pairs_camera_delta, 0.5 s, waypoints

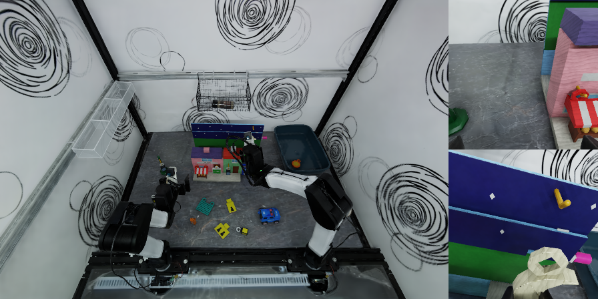R 129 -23 900, 6 -59 81, 97 -16 -19, 19. L -226 132 905, 7 -59 80, 100 4 -6, 89. Camera 890, 0 -64 -77

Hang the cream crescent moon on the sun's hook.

R: position x=+4 y=-23 z=-13 rotation rx=+4.6 ry=-2.1 rz=+2.5 grip=-19 | L: position x=+0 y=+0 z=+0
